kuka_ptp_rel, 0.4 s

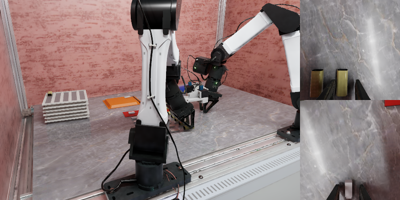R joints 24 108 66 -39 -13 -50, 316 -122 16, 6 24 -97, 97 -24 0, 31. L joints -38 99 51 -27 25 56, 207 40 23, -9 -47 -88, -99 15 2, 32. Camera -370 485 360, 85 -42 -32, -44 -90 0

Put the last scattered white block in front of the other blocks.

L: PTP_REL {A1 8.28, A2 -1.68, A3 4.83, A4 -5.55, A5 4.61, A6 2.64}
L: GRIP(33.9)
